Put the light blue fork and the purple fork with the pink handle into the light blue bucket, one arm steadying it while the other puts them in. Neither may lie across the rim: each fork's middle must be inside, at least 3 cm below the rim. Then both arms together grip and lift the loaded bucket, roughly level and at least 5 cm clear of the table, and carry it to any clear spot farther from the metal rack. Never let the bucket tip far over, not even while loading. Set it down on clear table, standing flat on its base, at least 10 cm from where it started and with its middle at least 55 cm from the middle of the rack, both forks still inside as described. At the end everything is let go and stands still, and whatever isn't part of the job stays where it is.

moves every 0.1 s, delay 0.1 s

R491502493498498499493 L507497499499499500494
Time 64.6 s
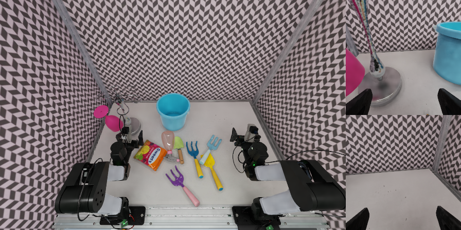C551 R594661361511510599599501489094 L440663361508514599600501492093

R481504487495496499493 L514494498498499500494
R466507475491493498490 L523489498497498501490
R458508467489491497493 L528484500496496500493
R452515459485490496490 L532480506493494500489
R451524455481490494493 L533478510490492500493
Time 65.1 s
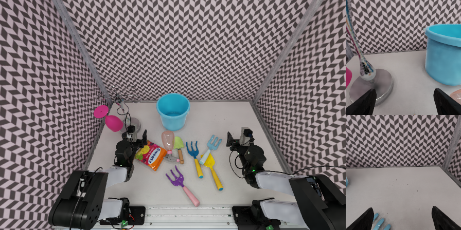C551 R581660353500515599600500500079 L450658360510516598599502490080

R452531451478490493489 L531478513487491500490
R455535449477490492493 L528480514484489501493
R460537446476491490490 L525483517482489502489
R463535444476491489493 L524485519481489502493
R466527443478492490490 L522493525478489503490
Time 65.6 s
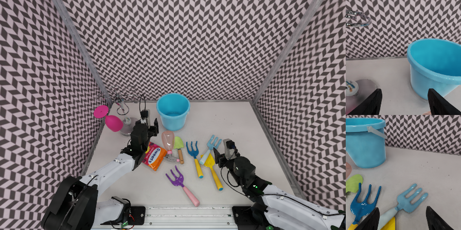C551 R556667333477535591596496526063 L467641368506523597600499494064

R468518443480492491493 L521501529476490503493
R472514442482493491490 L515508535476490504490
R475512441482493491493 L509512539477491504493
R477510440483494491491 L500518541477492504491
R478508440484494491495 L493520541478493504495
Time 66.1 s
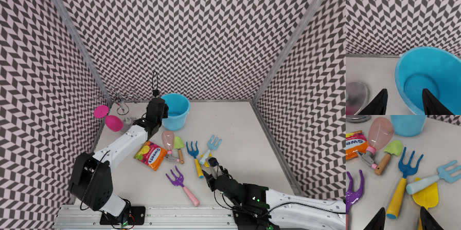C551 R536673307462559571586495550048 L478634386498543590600499503049

R479505441486494492500 L484521537480494503500
R480503443487495493500 L480521533482496502500
R484504452489497495500 L483525522485498502500
R486505459491498496500 L487527515487499501500
R494511476494500497500 L493528505490500501500
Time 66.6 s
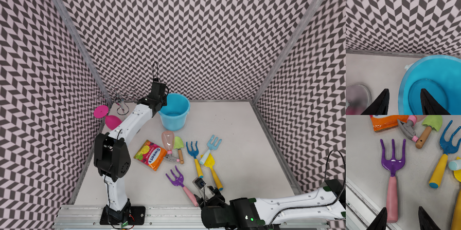C551 R524676283458574553577498564044 L474638403491557581600502509045

R498514488496501498500 L497526502493500500500
R500509498498502500500 L498518500496500500500
R500505499 L498513500
R501502500 L497512500
R501502501 L497511501
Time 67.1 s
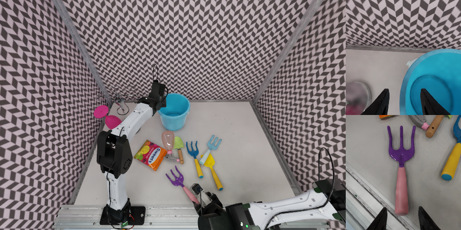C551 R523680278459577549576500565044 L473643403491562578600503509045

R502502501 L497511501
R502502501 L497510501
R502501501 L498509501
R502501501 L499507502
L500505501
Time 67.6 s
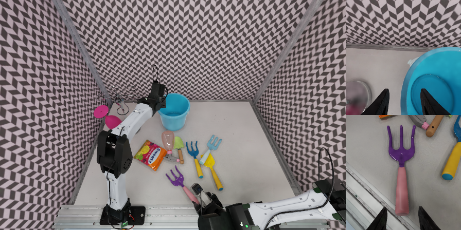C551 R523680278459577549577500564044 L473645403491563577600504509045

L500502501
hold
L500498501
hold
R498507502 L500504501
R494515504 L499510502
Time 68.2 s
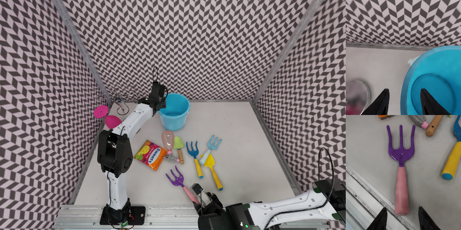C551 R523680278459577549577500564044 L473646403491563577600504509045

R493524504 L499516502
R492526503 L499518501
R491522502500500503500 L500515502
R489518501500500505500 L501512502
R488512501500500505500 L501508503
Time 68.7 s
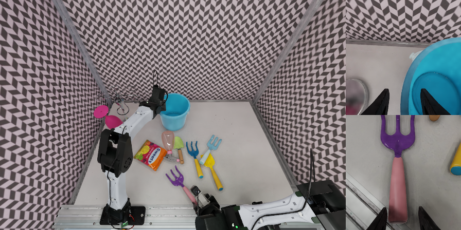C551 R524691278463578550577496564044 L472652403490564576599504509045

R490509501500499505500 L501506502
R491502502500499505500 L501503502
R492499502500499504500 L500502501
R494498502500499502460 L500501501
R495498501500499501460
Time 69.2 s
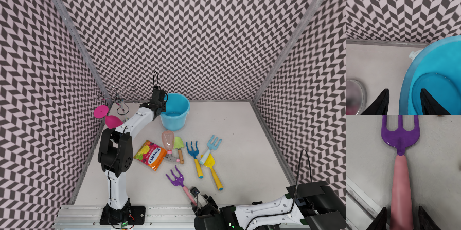C551 R522695278460577549577499564036 L472654404491563577600503509045

R496499501500499501473
R496499501500499501473
R496499501500500501473
R497486500
R498473500
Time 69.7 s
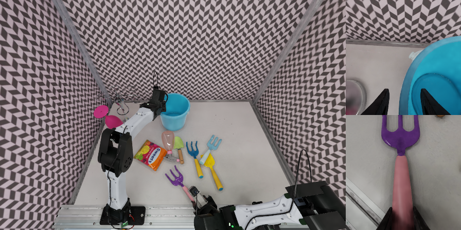C551 R522695279460577550577499564028 L472654404491563577600503509045

R493456513494505506490
R487444526489510511490
R485440540485514514490
R484442541484514514490
R484443539483512513490
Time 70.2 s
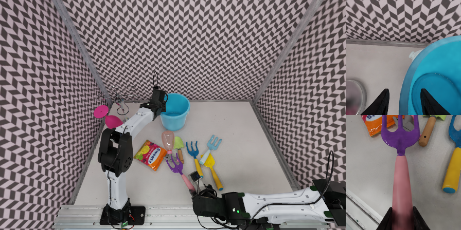C551 R518680288457576549584512554028 L472654404491563577600503509045

R482442537483511513490
R483440537483511514490
R483441537483512514490
R486445537482513513490
R487446537481513514490
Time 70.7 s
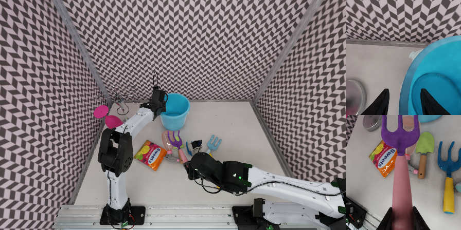C551 R511654311453575546588538528028 L472654404491563577600503509045

R488446538479514515490
R488445539477514517490
R488447539475515519490
R489450538473515522490
R491458535472514523490
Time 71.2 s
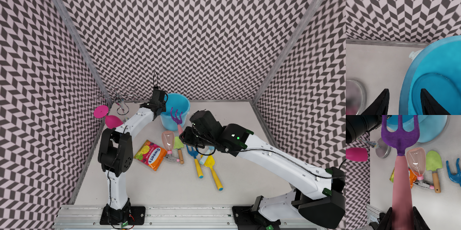C551 R506631334447574542581559498028 L472654404491563577600503509045

R491464532472514524490
R492474522475511521490
R491480514478508519490
R493487502484504513490
R493489496490501509490
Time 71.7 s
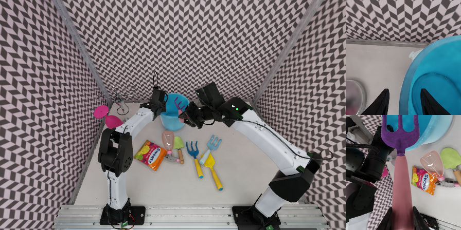C551 R506622350438570535561571466028 L472654404491563577600503509045

R494490492494499506490
R495490493497499505490
R495489495498499504490
R495489496499499504490
R496490497499499503490
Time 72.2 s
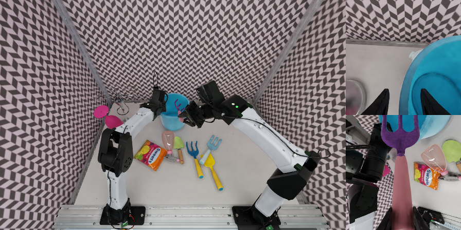C551 R505621349435570531558571461028 L472654404491563577600503509045

R497495498
R499499498
R499502499
R500502500
hold
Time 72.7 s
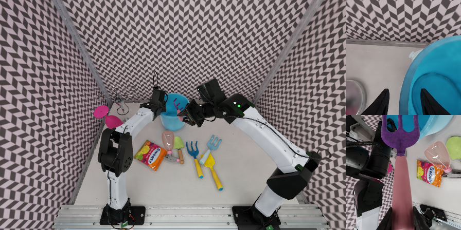C551 R504619349433568530556572460028 L472654404491563577600503509045

hold
hold
hold
hold
R498502514497502504490 L500500500500500500460
R497504527493505508490 L500500500500500500460
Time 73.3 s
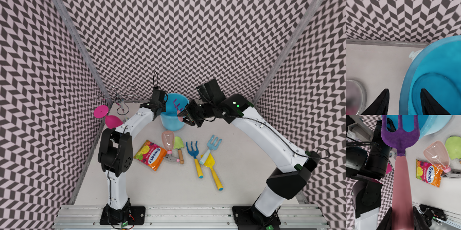C551 R504619349434569529557572460028 L472654404491563577600503509035

R495509544486509512490 L500500500500500500476
R496512557481512515490 L500499500500500500482
R496516556478513517490 L500499500500500500482
R497520549475512518490 L500499500500500500482
R499524538473512519490
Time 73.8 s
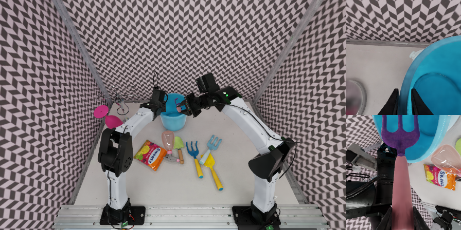C551 R503626368429565526541568439028 L472654404491563577600503509019

R498525535472511519490
R498526534474512518490
R497527537476513516490
R496525532482512512490
R496521528487510509490
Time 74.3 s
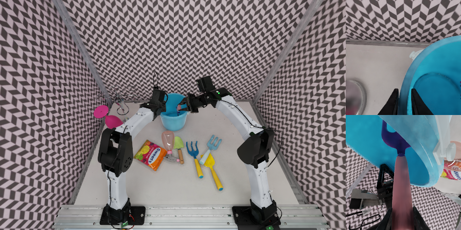C551 R504639381422560518519550416028 L472654404491563577600503509019

R496516519493506507490
R497512513497503506490
R498506508499502504490
R500505505
R501504503
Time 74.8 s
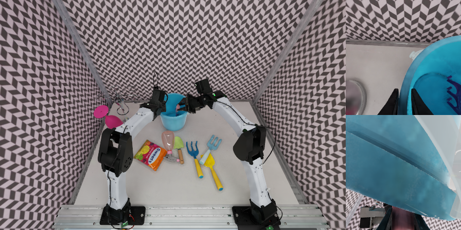C551 R503647388420557519508542410028 L472654404491563577600503509019

R501505502
R501506502
R501506501
R501505501
R501504500
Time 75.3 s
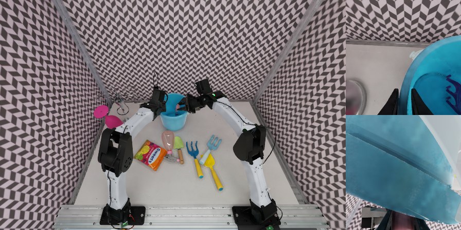C551 R503647388419556519507542409028 L472654404491563577600503509019

hold
hold
hold
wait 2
R500500500500500500517
R500500500500500500517
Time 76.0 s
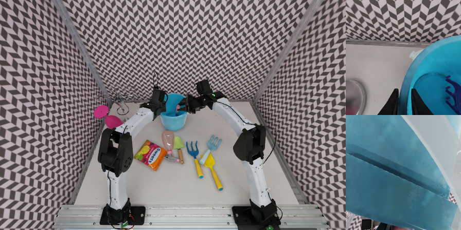C551 R503648388419556519507541409028 L472654404491563577600503509019

R500500500500500500516
hold
hold
hold
R506492496501500498500
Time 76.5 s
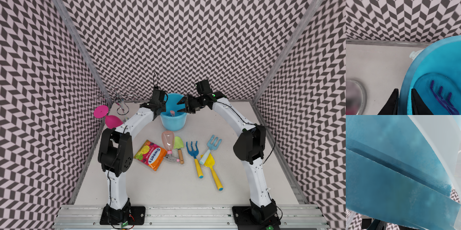C551 R503648388419555519507541409044 L472654404491563577600504509019

R512483493501500497500
R519483477505498487500
R525481463509497478500
R530486449514495469500
R533496441515494463500
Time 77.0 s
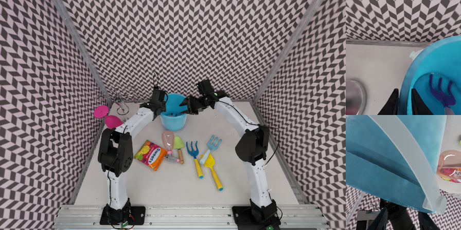C551 R508648384426564519512541410044 L472654404491563577600504508019

R533512439514492458500
R535524444514491456500
R540531451514492455500
R544531453515492454500
R544525456516492455500
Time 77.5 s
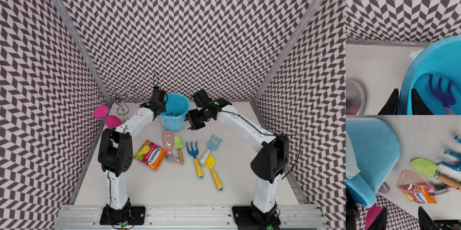C551 R517656360459589522542540418044 L472654404491563577600504508019

R543519457518492456500
R544517457518492456500
R546516458519493456500
R546515462519493457500
R546514466519493458500
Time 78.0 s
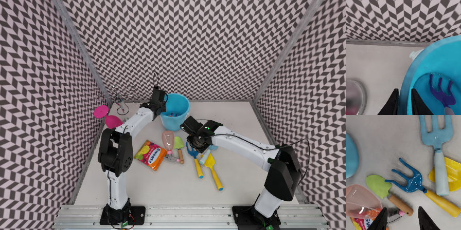C551 R528670338504595532570520431044 L472654404491563577600504508019

R542512474518494463500
R538511480517495468500
R529508492515498478500
R520507500512500486500
R512502506509501492500
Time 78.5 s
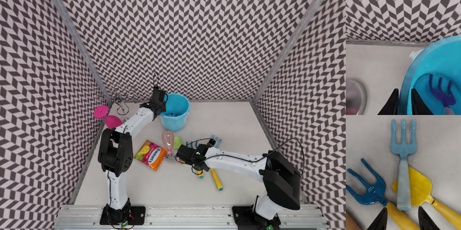C551 R539680326533583546580501441044 L472654404491563577600504508019

R508498506507501493500
R508495504505500494500
R508494503505500494500
R509494502504500494500
R509494501504499493500
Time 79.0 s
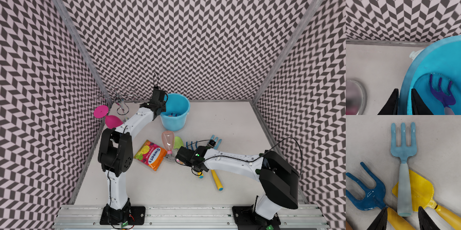C551 R539681328534580549580503440044 L472654404491563577600504508019

R509495500503499493500
R508497499501499494500
R506498498500500496500
R504500498
R502500499
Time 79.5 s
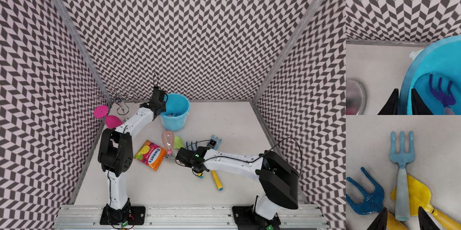C551 R541679328538577552580501440044 L472654404491563577600504508019

hold
hold
hold
hold
R498508501
R496515502
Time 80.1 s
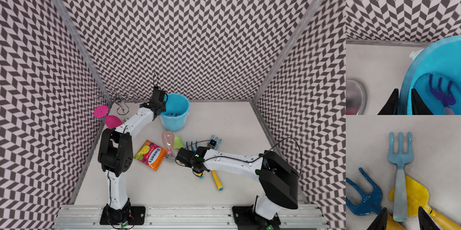C551 R542679328539576551580500440044 L472654404491563577600504509019

R496523503
R495526503500501502500
R495524504501501503500
R494520504502501504500
R494516504502501504500
